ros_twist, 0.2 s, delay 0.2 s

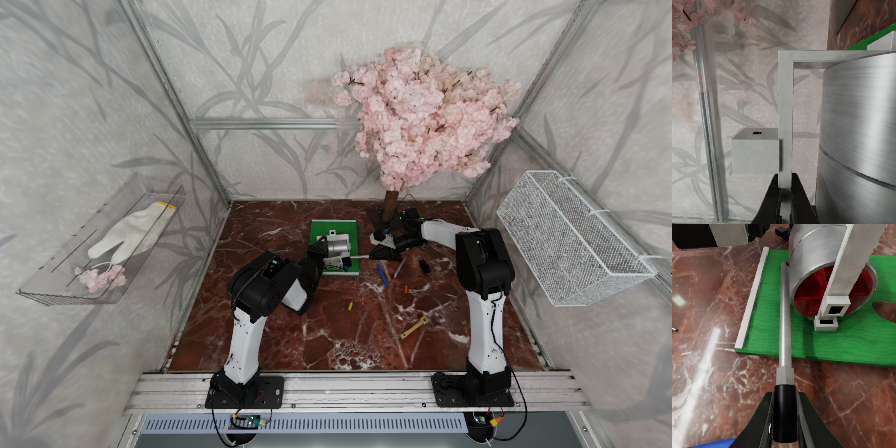R 413 -83 52, -5 81 -58, 100 7 0, 15. L 442 101 115, 97 -24 1, 0 0 -100, 8. Camera -54 58 797, 64 0 -77, -1 -100 0

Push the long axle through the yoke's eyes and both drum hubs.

right_twist: {linear: {x: 0.002, y: 0.002, z: 0.000}, angular: {x: 0.00, y: 0.00, z: 0.00}}
right_gripper: {position: 0.000}
left_twist: {linear: {x: 0.000, y: 0.000, z: 0.000}, angular: {x: 0.00, y: 0.00, z: 0.00}}
left_gripper: {position: 0.000}
